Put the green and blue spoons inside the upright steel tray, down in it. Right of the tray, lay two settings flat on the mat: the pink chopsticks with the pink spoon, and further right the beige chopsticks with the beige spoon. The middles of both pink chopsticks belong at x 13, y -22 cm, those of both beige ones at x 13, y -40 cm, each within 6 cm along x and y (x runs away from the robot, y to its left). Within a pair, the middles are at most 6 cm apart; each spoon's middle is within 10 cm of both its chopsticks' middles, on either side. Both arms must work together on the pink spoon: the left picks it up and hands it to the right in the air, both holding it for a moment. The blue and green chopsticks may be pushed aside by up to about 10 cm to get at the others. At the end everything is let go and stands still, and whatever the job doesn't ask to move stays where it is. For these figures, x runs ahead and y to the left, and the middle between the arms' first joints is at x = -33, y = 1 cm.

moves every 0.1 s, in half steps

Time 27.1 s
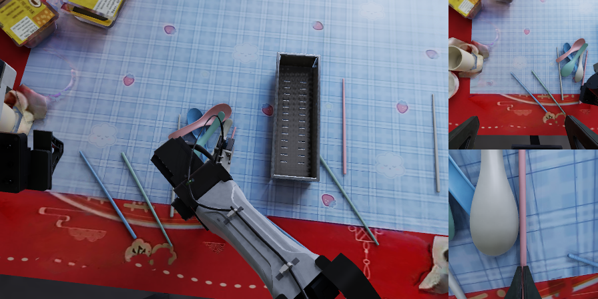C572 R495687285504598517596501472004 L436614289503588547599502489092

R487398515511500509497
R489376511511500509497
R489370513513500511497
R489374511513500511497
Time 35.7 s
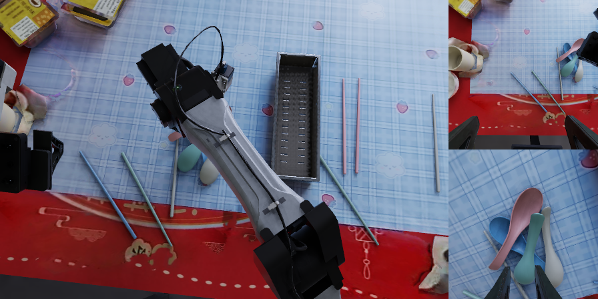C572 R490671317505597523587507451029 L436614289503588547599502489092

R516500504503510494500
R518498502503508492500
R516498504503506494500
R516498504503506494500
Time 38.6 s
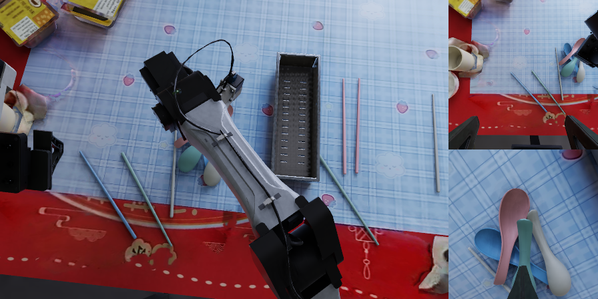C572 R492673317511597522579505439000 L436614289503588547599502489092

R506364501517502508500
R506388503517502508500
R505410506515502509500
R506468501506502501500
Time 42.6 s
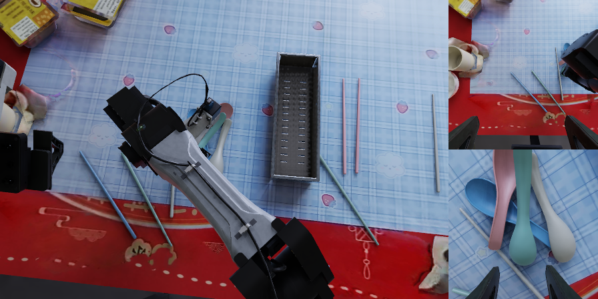C572 R482676304512597522579504438052 L436614289503588547599502489092

R503532506498502498500
R502548504495502494500
R504558502495502492500
R504560500495502494500
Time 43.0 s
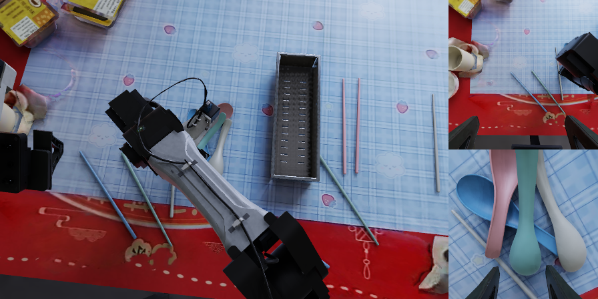C572 R482682305513597522578503438052 L436614289503588547599502489092

R504554498
R504540498
R504532498
R497504506502500502460
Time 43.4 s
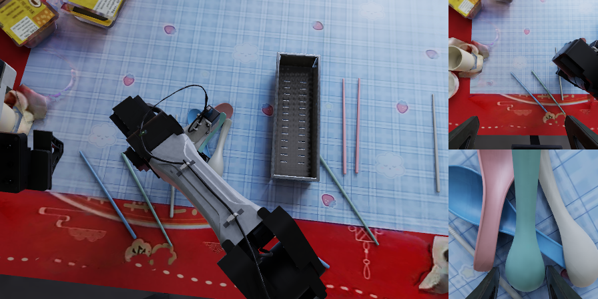C572 R482686305514597522578503438045 L436614289503588547599502489092

R489480513507500505460
R491474513504500504463
R493472513504500504463
R498494504502500500463
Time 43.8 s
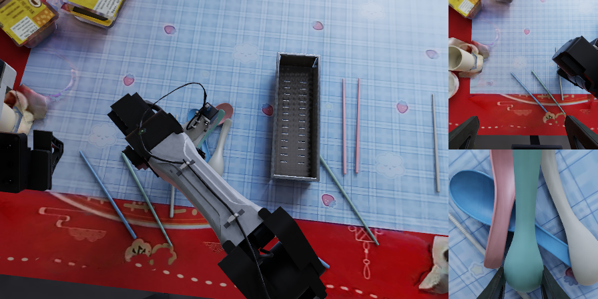C572 R481685306512596523578505438038 L436614289503588547599502489092

R509524491495500494490
R504478498500500500490
R497428508507500507490
R493390511509500509490
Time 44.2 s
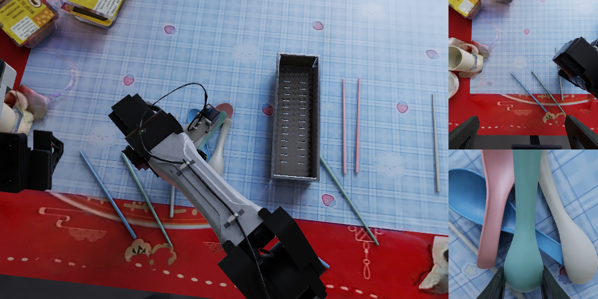C572 R482684305514597521578503437038 L436614289503588547599502489092

R489362513511500511490
R491380511509500507490
R493408509505500506490
R495438507
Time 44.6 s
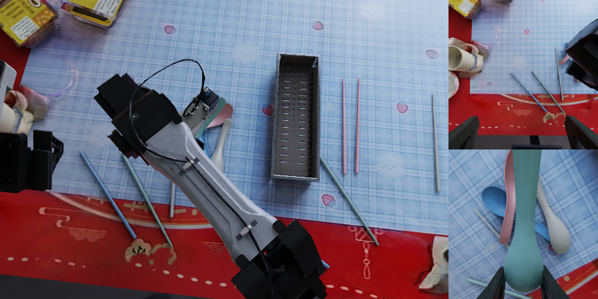C572 R482669306513597523578504438038 L436614289503588547599502489092

R495466507
R502506498496500498490
R505526493493500495490
R505524491493500495490
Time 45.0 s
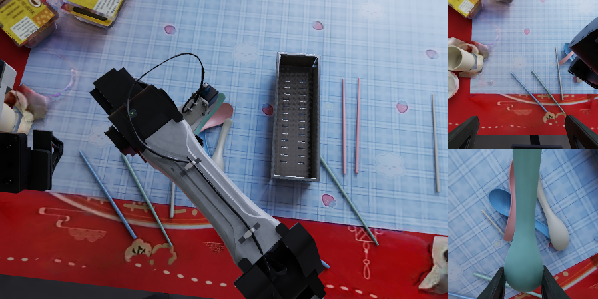C572 R481665306512596523578505438038 L436614289503588547599502489092

R507522491493500495490
R506516495496500496490
R506512495
R504510498
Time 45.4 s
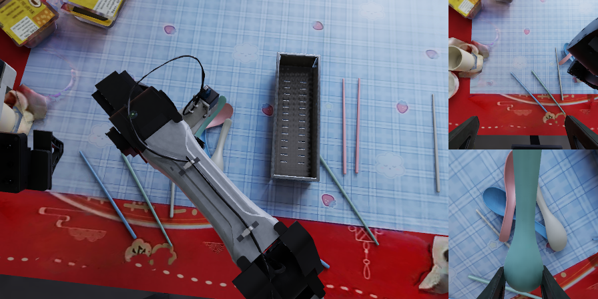C572 R482667305514597522578503437038 L436614289503588547599502489092

R504508498
R502508500
R502508498
R502506500
R502506500
R502506500
R502506500
R502506500
R502506500
R500506498
R500504498
hold
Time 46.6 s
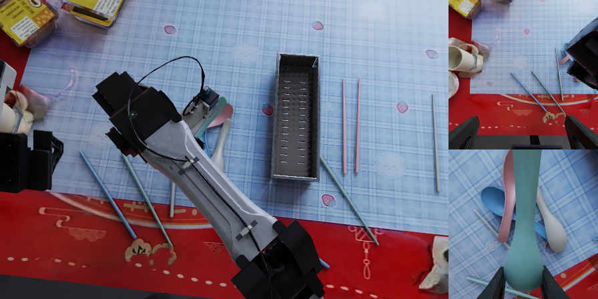C572 R482667305514597521578502437038 L436614289503588547599502489092

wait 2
R524482502499492506490
R549464503497484512490
R599456505492468517490
R637438509494454523490
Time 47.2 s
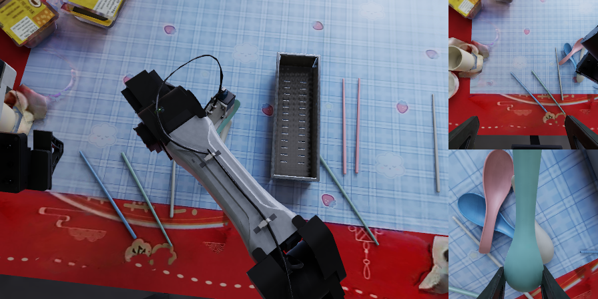C572 R493670305511598516582500442038 L436614289503588547599502489092

R661440505490440521490
R666456496485428515490
R652474492483422514490
R642482489483420512490
